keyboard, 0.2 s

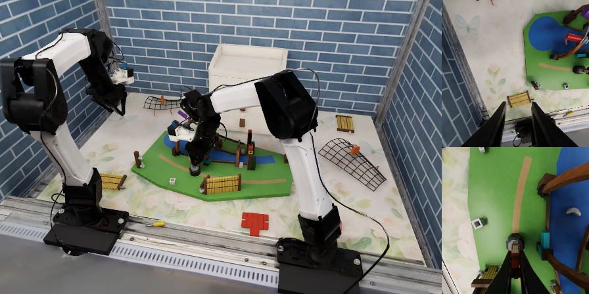R -78 636 742, -27 96 11, 42 2 91, 12. L -325 495 819, 12 97 22, 89 -1 -45, 41. Camera 704, 0 62 79, 100 0 0

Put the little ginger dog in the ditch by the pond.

R> a4 w2 e1 x3
